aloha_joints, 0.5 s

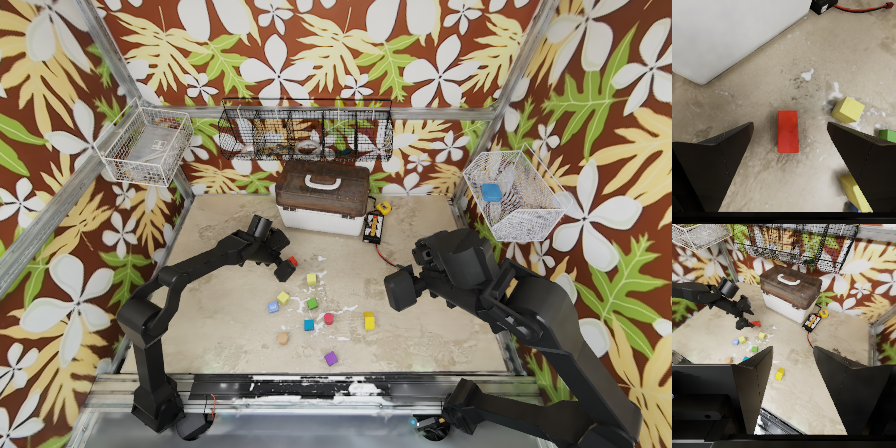R joints -12 67 99 -73 16 14, 217 -210 387, 70 34 -63, 43 -90 -1, 47. L joints 31 116 83 -24 14 21, 430 110 65, 36 -44 -82, -78 -62 -1, 86. Camera -76 -59 881, 63 0 -78, 0 -100 0
[0.533, 2.031, 1.457, -0.427, 0.240, 0.367, 1.00, -0.209, 1.164, 1.723, -1.278, 0.280, 0.243, 0.55]

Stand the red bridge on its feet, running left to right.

[0.539, 2.051, 1.441, -0.393, 0.251, 0.370, 0.49, -0.209, 1.164, 1.723, -1.278, 0.280, 0.243, 0.54]
